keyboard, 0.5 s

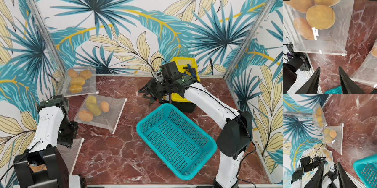R 24 631 516, -76 61 23, 58 79 -20, 29. L -300 742 313, -2 99 -11, 8 11 99, 43. Camera 875, 2 78 63, 100 -3 0

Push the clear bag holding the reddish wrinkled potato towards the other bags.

L> a33 f10 s36 q2 l1
